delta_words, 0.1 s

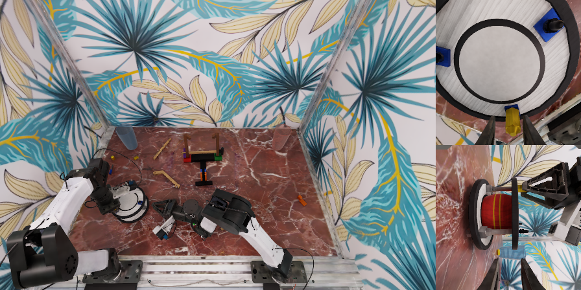R -246 837 339, -96 3 27, -3 -100 1, 26. L -399 802 318, -1 100 1, 61 1 -79, 30. Camera 911, 2 78 63, 100 -2 0

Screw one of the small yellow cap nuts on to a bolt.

R right 5 up 16 near 1 tipaway 1 tipleft 2 open 1 L right 1 down 3 near 4 tipnear 1 close 1
